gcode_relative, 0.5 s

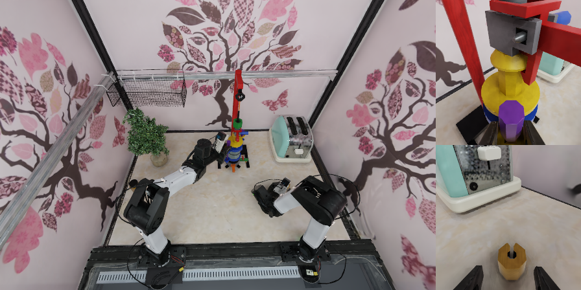R 288 -284 48, 69 -68 -27, -70 -71 -1, 50. L 427 8 224, 68 -69 -27, -72 -69 -4, 24. Camera -127 63 894, 65 -1 -76, -3 -100 -1

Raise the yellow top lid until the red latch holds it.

T1 G91 G1 X0.0 Y0.0 Z0.0 A0.0 B0.0 C0.0 S51.0
T2 G91 G1 X-0.5 Y-1.4 Z-0.1 A0.0 B0.0 C0.0 S0.0
